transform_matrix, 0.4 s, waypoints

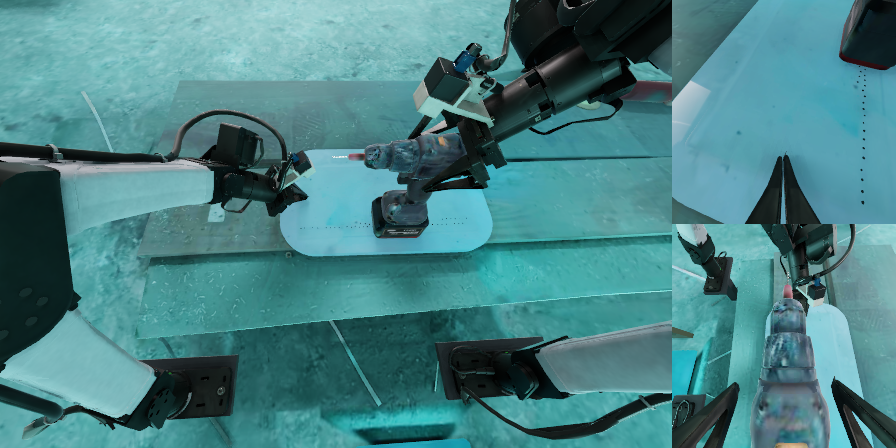R 315 -128 413, 0 67 -74, 100 -1 -1, 91. L 391 78 198, 21 -71 -67, -95 -30 2, 0. Camera 87 23 685, 42 -4 -91, -5 -100 2
right matrix: 0.012 1.000 -0.001 0.315 0.738 -0.009 0.675 -0.128 0.675 -0.009 -0.738 0.413; gripper: 0.091
left matrix: 0.214 -0.954 0.211 0.391 -0.640 -0.300 -0.707 0.078 0.738 0.016 -0.675 0.198; gripper: 0.000

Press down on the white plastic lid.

right matrix: -0.011 0.999 0.052 0.321 0.788 -0.023 0.616 -0.148 0.616 0.048 -0.786 0.401; gripper: 0.092
left matrix: 0.239 -0.949 0.207 0.388 -0.648 -0.315 -0.693 0.085 0.723 0.031 -0.690 0.199
